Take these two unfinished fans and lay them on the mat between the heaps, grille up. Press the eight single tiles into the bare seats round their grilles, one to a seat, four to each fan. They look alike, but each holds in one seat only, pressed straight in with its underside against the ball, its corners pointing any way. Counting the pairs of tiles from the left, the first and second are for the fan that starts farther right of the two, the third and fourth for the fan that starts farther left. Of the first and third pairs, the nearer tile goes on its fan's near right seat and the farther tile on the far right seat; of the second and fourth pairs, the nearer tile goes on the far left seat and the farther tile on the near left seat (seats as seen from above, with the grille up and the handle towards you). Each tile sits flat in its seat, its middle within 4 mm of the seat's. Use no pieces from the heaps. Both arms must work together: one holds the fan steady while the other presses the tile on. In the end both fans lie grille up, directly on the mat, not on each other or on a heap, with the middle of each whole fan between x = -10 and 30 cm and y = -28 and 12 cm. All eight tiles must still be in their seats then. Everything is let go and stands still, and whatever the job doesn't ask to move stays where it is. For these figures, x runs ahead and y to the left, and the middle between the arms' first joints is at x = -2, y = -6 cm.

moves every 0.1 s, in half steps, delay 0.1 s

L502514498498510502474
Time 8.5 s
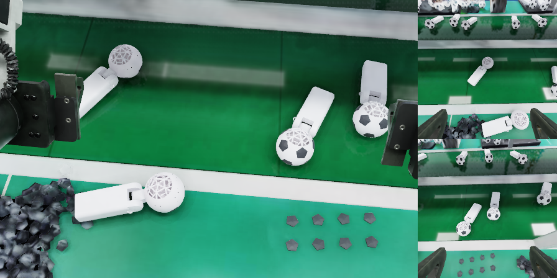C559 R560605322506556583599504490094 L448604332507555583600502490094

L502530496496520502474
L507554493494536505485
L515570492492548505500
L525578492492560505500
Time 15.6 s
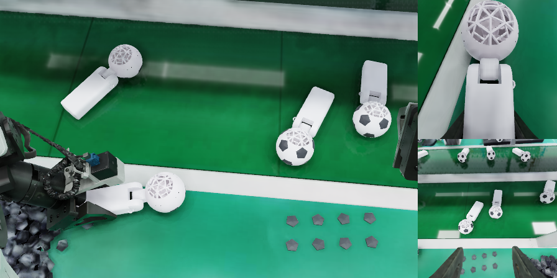C559 R556608322504560580600505492046 L458674327568572510515500401044

R453622468445522513488 L531414471457500508490
R456626464443528514500 L542428452444498507490
R460624462443530512500 L548444435438498508490
R462622459443532510500 L550454435437498510490
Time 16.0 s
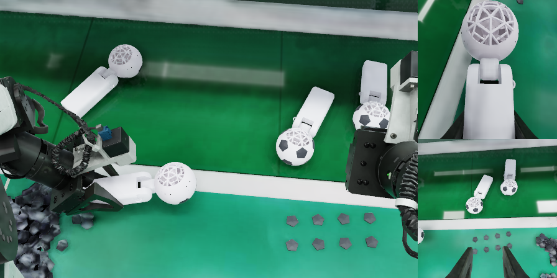C559 R544625319502579561599508487034 L464665324566575493512480403044

R462618459443532510500 L550464437437496512490
R460618460442530508500 L550472439437496512490
R464620459442530508500 L549478441437496512490
R466620459444528507500 L549484441435496512490
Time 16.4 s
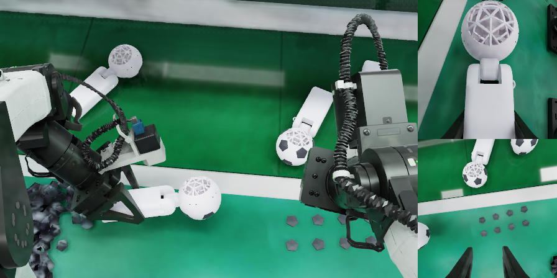C559 R536643315501593536597508475034 L473663316562573472512456411044

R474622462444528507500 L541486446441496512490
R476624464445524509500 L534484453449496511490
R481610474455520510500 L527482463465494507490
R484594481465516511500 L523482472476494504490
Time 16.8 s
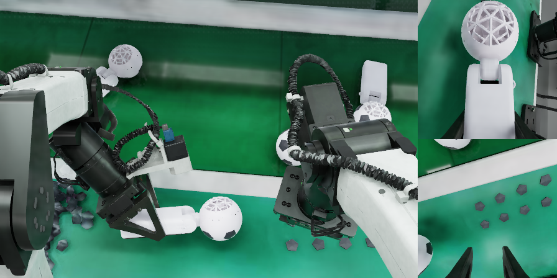C559 R533663310502600507593501463034 L480664309558568455515437424044

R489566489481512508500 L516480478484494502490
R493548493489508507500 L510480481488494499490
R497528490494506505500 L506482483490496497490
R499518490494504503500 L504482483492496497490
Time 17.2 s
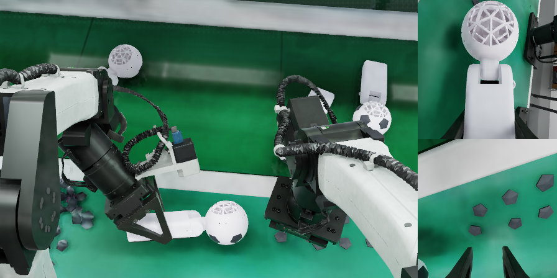C559 R531670310499600502592502460034 L481664309557568454517435426044

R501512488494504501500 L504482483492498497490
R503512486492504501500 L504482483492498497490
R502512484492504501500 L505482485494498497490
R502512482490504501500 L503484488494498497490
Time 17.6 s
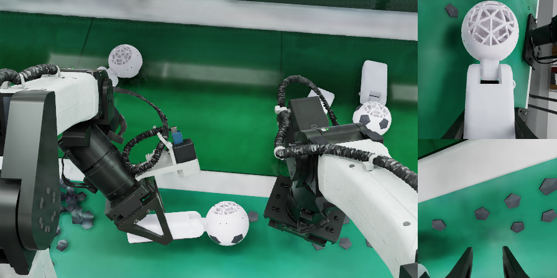C559 R531671311498600503592503460034 L481664308558566453517433428044

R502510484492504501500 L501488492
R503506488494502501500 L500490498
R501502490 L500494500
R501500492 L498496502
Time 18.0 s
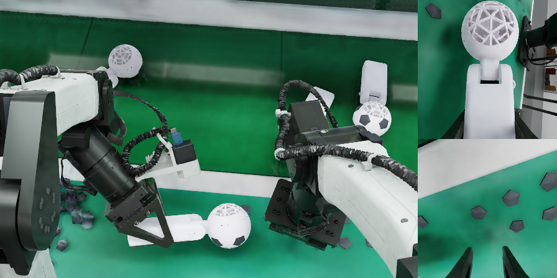C559 R531672310498600501591502459034 L482662306559564451517431430044

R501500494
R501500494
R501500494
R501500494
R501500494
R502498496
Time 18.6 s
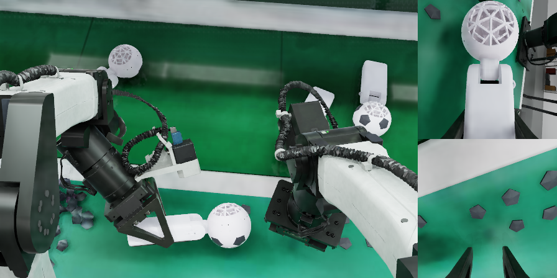C559 R531672309498600500591502459034 L482662306559564452517431429044

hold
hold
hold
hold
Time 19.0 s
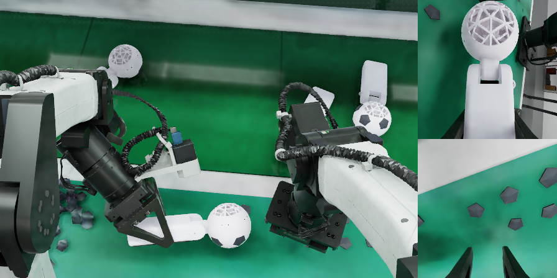C559 R531672309498600500591501459034 L482662306559564452517431429044

hold
L482510504
L462518506
L446526507
L434534506
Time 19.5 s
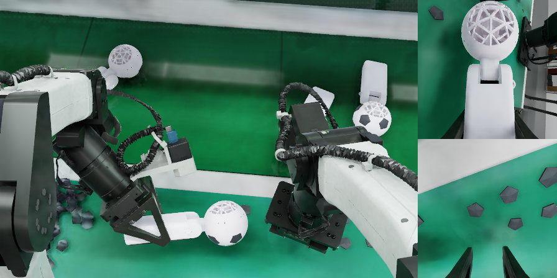C559 R531672309498600499591501459034 L478662308561565455517433427044

R476502520500508500500 L434540502496506504490
R452504539500516500500 L436540500494508505490
R452504541500516500500 L452530499496508504490
R443500552504518500500 L469526495494508505490
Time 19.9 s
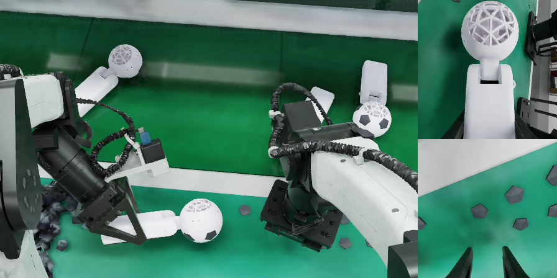C559 R527673311498600497590500456034 L470667309562565456518434427044

R447498553506522501500 L483524494494508503490
R445500556506522499500 L489524493492506503490
R449502551506520499500 L489524495492504503490
R456502544506518501500 L489522495494504505490
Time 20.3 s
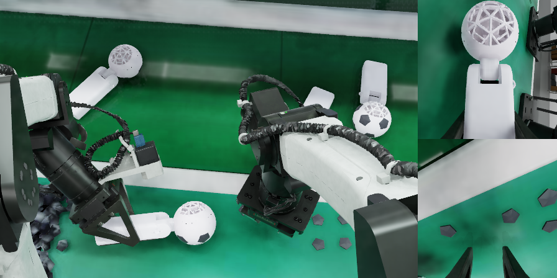C559 R520674316499600497586500448034 L469667309561565455516434427044

R462500540506516501500 L489522495494504505490
R465498537506514501500 L490522497494504505490
R467498535506512501500 L490522497494504505490
R469500531506510501500 L490524497494504505490
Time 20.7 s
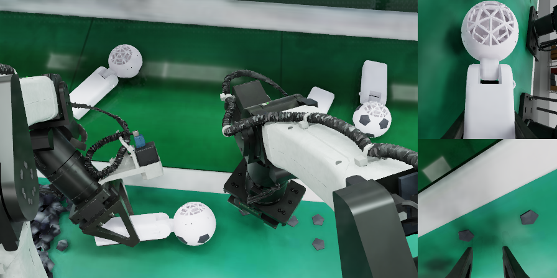C559 R517674319499600498582500443034 L469668309561565455516434427044

R471500529504508500500 L490524497494504505490
R472500527504506500500 L492520499
R476500524504504502500 L494516503
R484500518 L496512504
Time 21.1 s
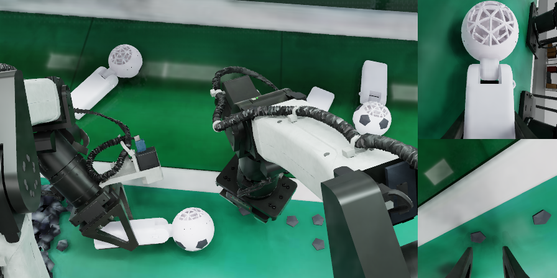C559 R515675321499600498580500441034 L468670308559564451516432429044

R485500515 L498510504
R485500515 L498506502
R485500515
R487500513
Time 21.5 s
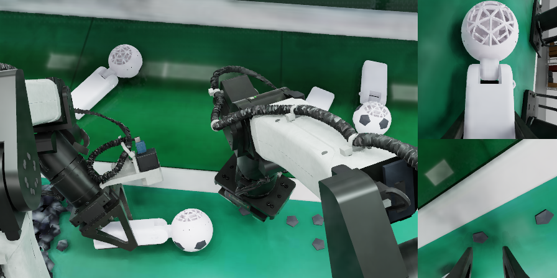C559 R514675322499600498580500440034 L468671308558565452516432428044

R491500511
R495500509
R497500506
R499500506
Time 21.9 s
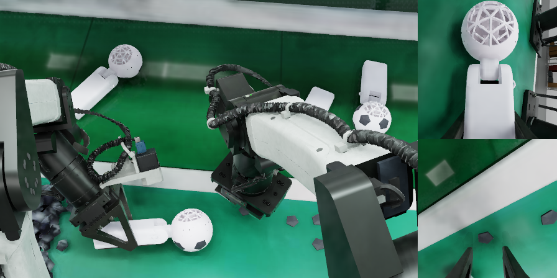C559 R513675322498600499580501440034 L468671308559565452516432428044

R498500504
R498500504
hold
hold
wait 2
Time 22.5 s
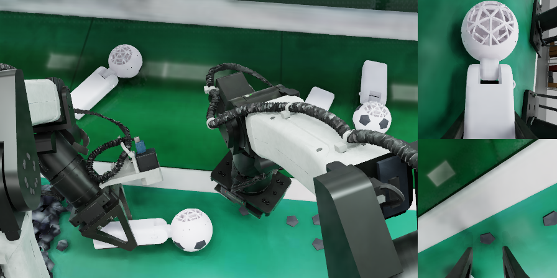C559 R513675323498600500580501440034 L468671308559565452516432428044

hold
R500506500
R500512502
R500516502
R502520500
R502522498
R503522494
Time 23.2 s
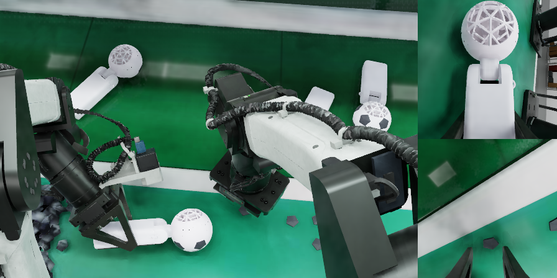C559 R512676325498600501580502440034 L468671308559565452516432428044

R505524491
R507520487
R508520483496498496500
R508516479494498497500
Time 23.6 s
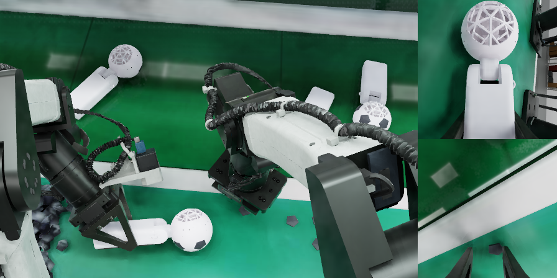C559 R512677326497600503580504440034 L468671308559565452516432428044

R508516479494498497500
R510516479494498497500
R510516479494498497500
R508512483496500496500
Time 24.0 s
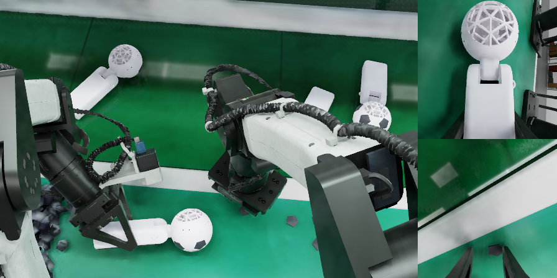C559 R512678325497600502580503440034 L468671308559565452516432428044

R509510485
R509510485
R507486485
R509462485
R507462485
R509464485
R505464491
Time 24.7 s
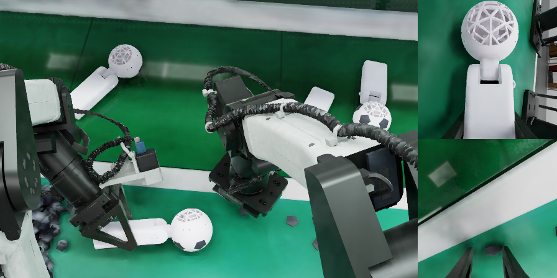C559 R512678323498600499580501440034 L468671308559565452516432428044

R502464500
R500464504
R501464506
R501468508
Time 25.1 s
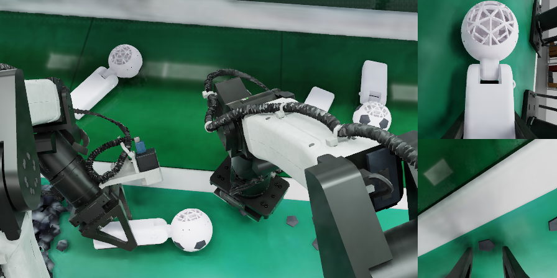C559 R513676322499600498580499440034 L468671308559565452516432428044

R501476506
R502488504
hold
hold
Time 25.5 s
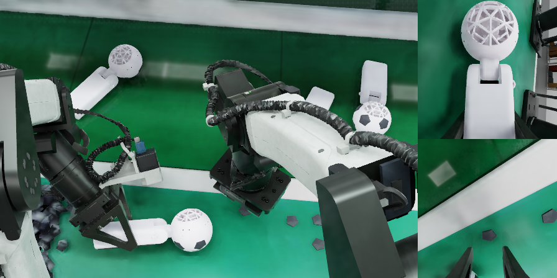C559 R512673323498600500580501440034 L468671308559565452516432428044

hold
hold
hold
hold
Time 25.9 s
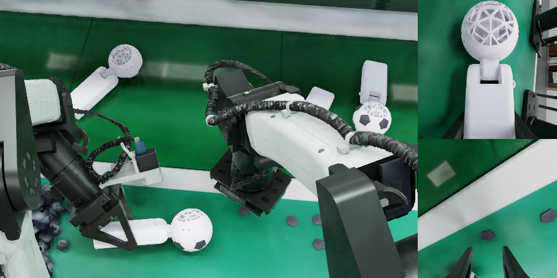C559 R513673323499600500580501440034 L468671308559565452516432428044

R500508502
R500516500
R500522500500498500500
R500528500
R500528498
R500534498
R501540494
R501542492
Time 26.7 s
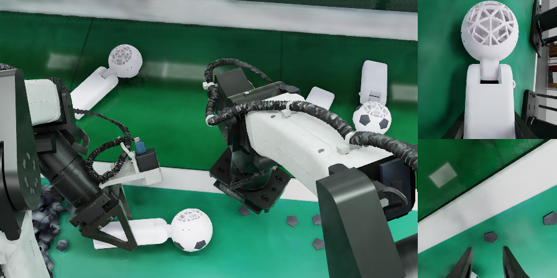C559 R512673324498600502580503440034 L468671308559565452516432428044

R503544490
R503546490
R503544490494498499500
R503540490494498499500
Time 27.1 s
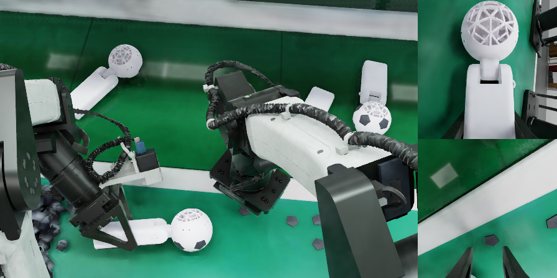C559 R512675324498600503580503440034 L468671308559565452516432428044

R503538490494498499500
R503536490494498499500
R503536488492498499500
R503536488492498499500
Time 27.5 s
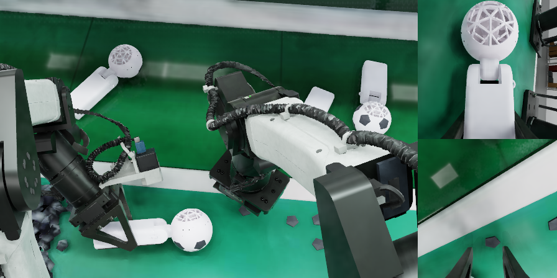C559 R512675325498600503580503440034 L468671308559565452516432428044

R503532488494498499500
R501518494
R500506498
R500506498
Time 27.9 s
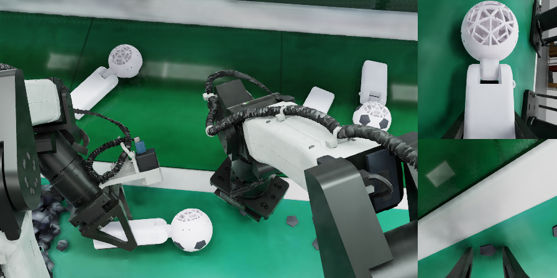C559 R513679323499600500580501441034 L468671308559565452516432428044

R500506496498500500492
R500506496498500500492
R500506496498500500490
R501506494498500500493
R501506494498500500476
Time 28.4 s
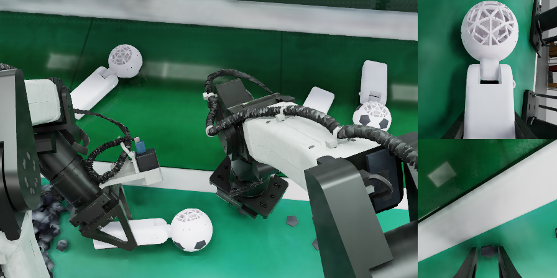C559 R512679324498600501580502441021 L468671308559565452516432428044

R501506494498500500479
R501506494496500500483
R501506494496500500483
R501506494496500500483
R501494494
R501484494
R501462494500496498490
R501438494501492494490
R501406494509480489490
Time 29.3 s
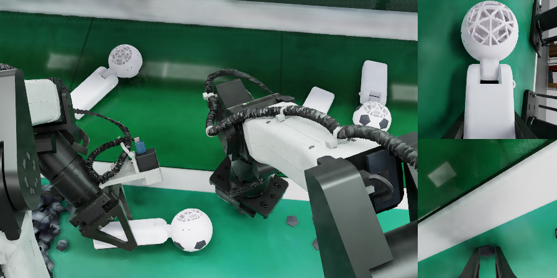C559 R513678323499600500581501441017 L468671308559565452516432428044

R498372498519470484490
R475364490528462481490
R459370476530460479490
R443406455528460477490
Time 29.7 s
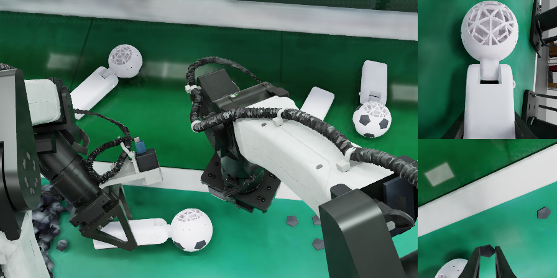C559 R508665321505599509590499457017 L468671308559565452516432428044

R439432448526464475490
R439444448528468477490
R439450448530472479490
R452458458531478483490
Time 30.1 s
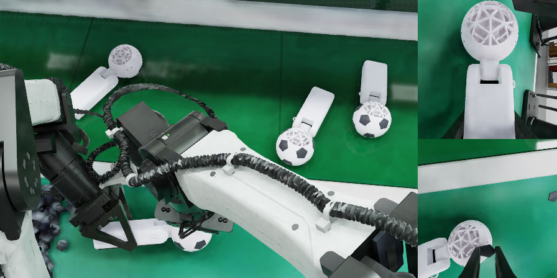C559 R494661312513597521598491482017 L468671308559565452516432428044

R463464469529484485490
R489476489523494490490
R504486504517500492490
R513488511512506497490
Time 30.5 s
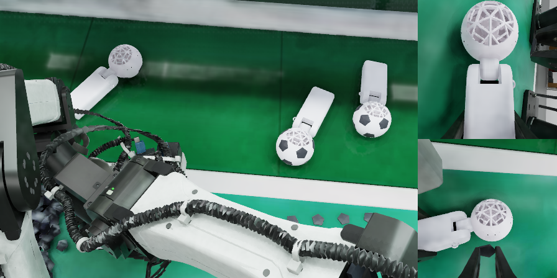C559 R488660306516594531599485493017 L468671308559565452516432428044

R507484513510506499490
R503482514510506503490
R503482512510506503490
R501482512508506503490
